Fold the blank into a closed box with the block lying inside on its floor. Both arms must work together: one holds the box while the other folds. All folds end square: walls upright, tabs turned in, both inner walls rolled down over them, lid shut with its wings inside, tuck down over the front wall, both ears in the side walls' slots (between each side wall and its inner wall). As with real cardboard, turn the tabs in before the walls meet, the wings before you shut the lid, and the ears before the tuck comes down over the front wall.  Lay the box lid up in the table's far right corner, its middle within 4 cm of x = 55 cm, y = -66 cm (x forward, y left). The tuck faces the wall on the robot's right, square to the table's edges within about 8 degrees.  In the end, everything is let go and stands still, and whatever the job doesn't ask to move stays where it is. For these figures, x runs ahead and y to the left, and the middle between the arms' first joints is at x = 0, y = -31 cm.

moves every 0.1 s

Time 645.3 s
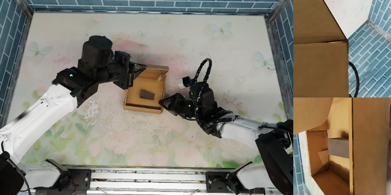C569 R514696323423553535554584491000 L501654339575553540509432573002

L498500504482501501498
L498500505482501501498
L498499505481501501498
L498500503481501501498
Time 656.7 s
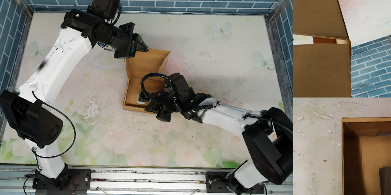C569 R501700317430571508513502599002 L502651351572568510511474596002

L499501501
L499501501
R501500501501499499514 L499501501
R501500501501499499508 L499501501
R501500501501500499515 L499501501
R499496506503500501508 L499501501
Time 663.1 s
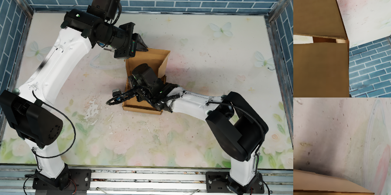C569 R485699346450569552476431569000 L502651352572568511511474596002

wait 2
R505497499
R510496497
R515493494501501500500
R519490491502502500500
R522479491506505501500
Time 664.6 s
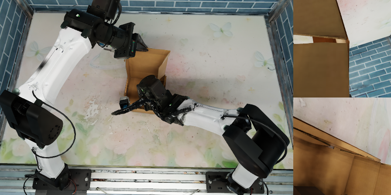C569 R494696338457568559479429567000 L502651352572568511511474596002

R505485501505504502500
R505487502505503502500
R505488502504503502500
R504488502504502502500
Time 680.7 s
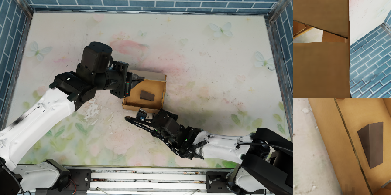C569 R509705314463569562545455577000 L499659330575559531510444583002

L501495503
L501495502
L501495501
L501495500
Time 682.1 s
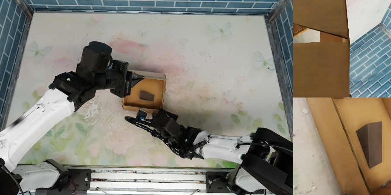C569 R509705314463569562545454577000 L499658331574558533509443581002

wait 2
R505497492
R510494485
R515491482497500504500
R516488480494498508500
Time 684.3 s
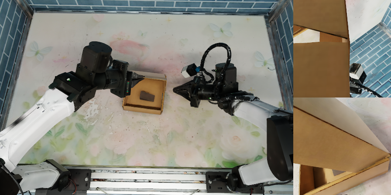C569 R527688333412542523538532587000 L499658331575558532509443581002

R485492503497494507500
R485491501497495506500
R484491500497495505500
R484491500497495504500
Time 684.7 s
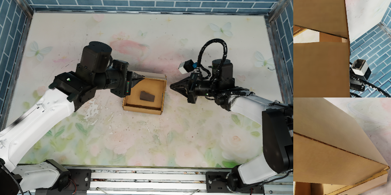C569 R523688337411540521536533587000 L499658331575558532509443581002

R488493498497496504500
R489494497497497504500
R489496496497497503500
R489496496497497503500
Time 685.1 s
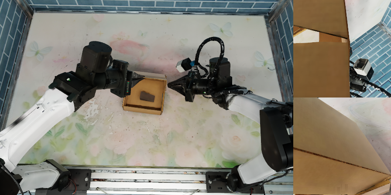C569 R521687337410539520534534588000 L499658331575558532509443581002

R489497495497497503500
R489497495498498502500
R491497495498498502500
R493498495498498502500
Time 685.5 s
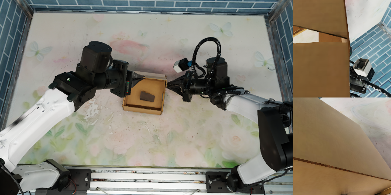C569 R519687337410538519533534588000 L499658331575558532509443581002

R496499496497498502500
R496499495497498502500
R496500495497498501500
R496499495497498501500
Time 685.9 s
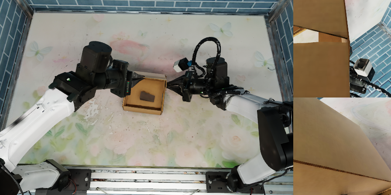C569 R519687337410538519533534588000 L499658331575558532509443581002

R497499495498498501500
R497499496
R498499496
R499500497
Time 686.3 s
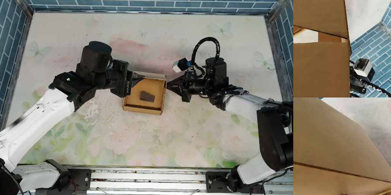C569 R518687336409538519533535588000 L499658331575558532509443581002

R499499497
R500500498
hold
hold
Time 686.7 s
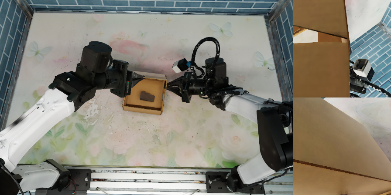C569 R518687336409538517532536588000 L499658331575558532509442581002

hold
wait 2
R509501499
R518502497
R523507503502498497500
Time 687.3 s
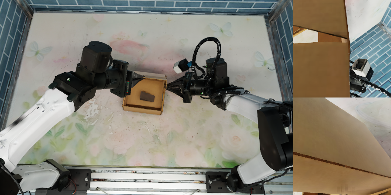C569 R520687335409538517531537587000 L499658331575558532509442581002

R526512510504496494500
R522515519507493491500
R520518525508490488500
R515520524508489486500
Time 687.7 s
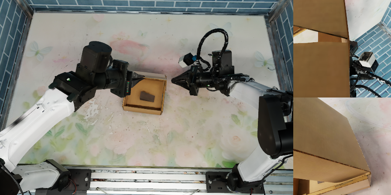C569 R526690345411543515529529591000 L499658331575558532509442581002

R512520522508488485500
R506522516508487481500
R502524514509486478500
R498524512509486476500
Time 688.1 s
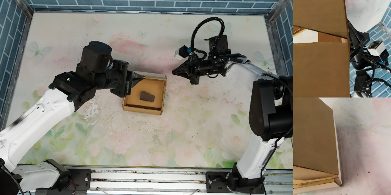C569 R527693354417555510521515597000 L499658331575558532509442581002

R494524510509485476500
R493521505507487478500
R495519503506489480500
R495516499503494485500
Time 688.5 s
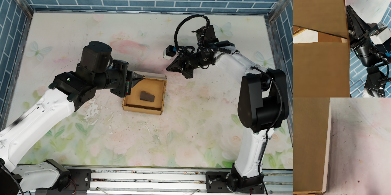C569 R522696358425566505510504599000 L499658331575558532509442581002

R492515498501497489500
R492514493499499492500
R493513491499500494500
R498509489499501496500 L500501498504500500498
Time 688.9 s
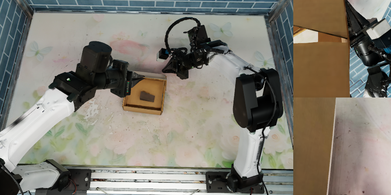C569 R518698357430571503506501600000 L499658331575558532509442581002

R502508488499502496500 L500502496507500500498
R504506489499502497500 L499506492512500499498
R504500494501502497500 L498509487515500499498
R503496495 L497511485516500499498
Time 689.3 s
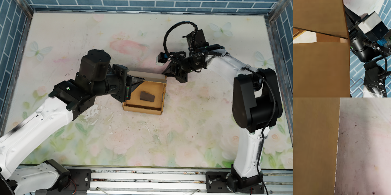C569 R518702355430572502506503600000 L499659329576554537509436577002

R503494495 L497512486517500499498
R503493495 L498513486518500499498
R503493495 L498515486518499499498
R503493496 L498515487518499499498
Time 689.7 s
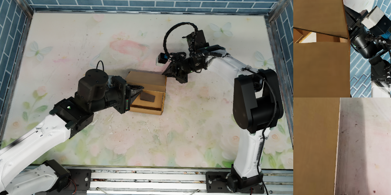C569 R518701355431572503507503600000 L499663323577546545507424565002

R502494496 L498516489518499499498
R501497497 L497518489518499499498
R501501498 L496520488518499499498
R500502498 L497517491518499499498
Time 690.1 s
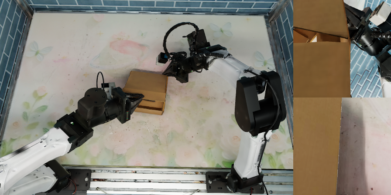C569 R518700355432573505508500600000 L499668319578538550506416554002

R500502497 L500514495517498499498
R500502497 L498513496515498500498
R500502497 L496516495511498500498
R500502497 L493518494508498501498
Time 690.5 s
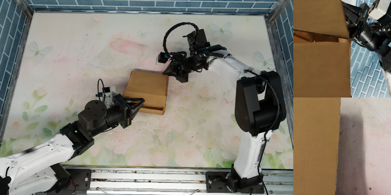C569 R518700355432573506508500600000 L500672316579529554505409542002

R499502497 L493518494506498501498
R500502497 L493517494505498501498
R500502497 L492516494503498501498
R500501497 L492516495502498502498
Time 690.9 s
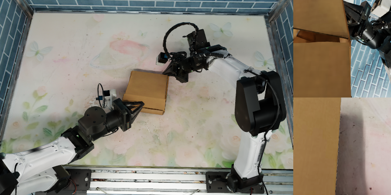C569 R519700355432573506508500600000 L499675314579525555504407537002

R499501497 L492516495502498502498
R499501498 L492517495502498502498
L492515495502498502498
L492513497501498502498
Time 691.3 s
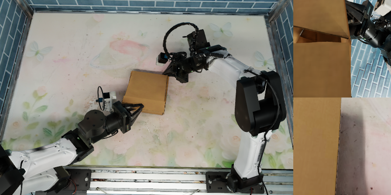C569 R519700355432573505508500600000 L499677313580524555504406535002

L493510498501497502498
L493509499500497502498
L493509499500497502498
L492509499500497502498
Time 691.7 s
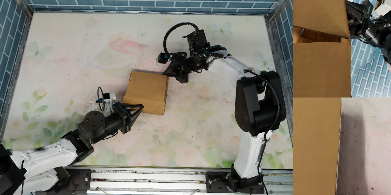C569 R518700354432573505508501600000 L499678313580524556504406535002

L493509500500498502498
L495507500
R500500502 L496505501
R501500502 L497505502
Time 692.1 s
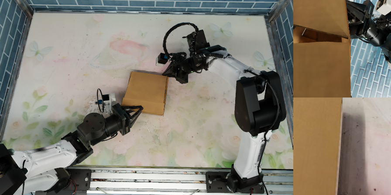C569 R518700354432573504507502600000 L498679312580524556504406534002

R501500502 L497505502
R501500502 L497504502
R501500502 L497504502
R501500502 L497504502
R501500502 L497504502
R501500502 L497503502
L497503501
L498503501
L498503501
L498503501
L498502501
L498501502
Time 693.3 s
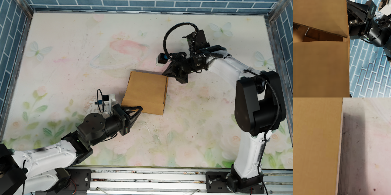C569 R518700354432573504507501600000 L498680312579525555505406534002

L499500502
L499499502
L500498501
L500498501
L500498501
L500498501
L500498501
L500498501500499499514
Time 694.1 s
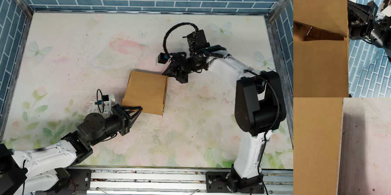C569 R518700354432573504508501600000 L497680312579526556506406535003

L500498501500499499508
L501497499500500499516
L508495492500505498508
R499500502 L508493482500507497506
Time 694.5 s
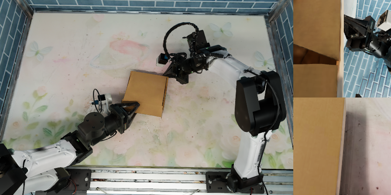C569 R519700353432573503508503600000 L495681315574527562505407535019

R499499503 L507492473500507497500
R499499503 L504491468500506497500
R499499503 L503494467499504498500
R499499503 L504498477499504503496
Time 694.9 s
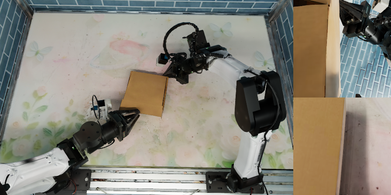C569 R519700353432573503508503600000 L496677306578523558505405532019

R499499502 L506501486500506508500
R499499502 L507501493501508515491
R499499502 L510495496504512520493
R499500502 L513488497506515522494
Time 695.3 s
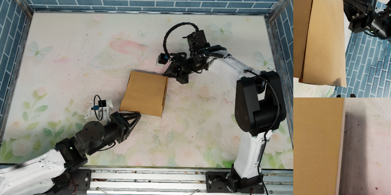C569 R518700353432573503508502600000 L497676305577532556518406529008

L513490497506516524500
L513499497505517526500
L513504498504518527500
L514508499504518527500
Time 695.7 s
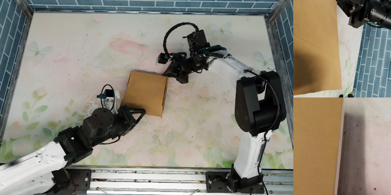C569 R518700354432573504508502600000 L501673307574546550543411519005

L514508499504518526500
L515506499505518525500
L515505499505518525500
L515505499505518525495
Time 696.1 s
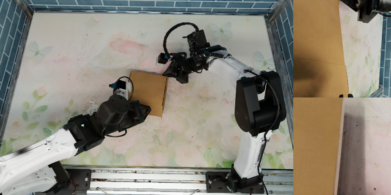C569 R518700354432573504508502600000 L505674310566561543565424507002

L515505497505518524495
L513505497505515522500
L512504495504514519500
L512506494503510513500
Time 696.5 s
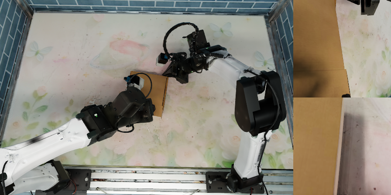C569 R518700354432573504508502600000 L509675311558571539579439494000

L512508494501507508500
L510513492500504504500
L510514493500503501500
L510515493
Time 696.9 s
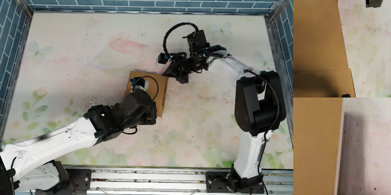C569 R518700354432573504508502600000 L510679309555574538582444491000

L509520493
L508523493
L508523493
L510521496500502497500
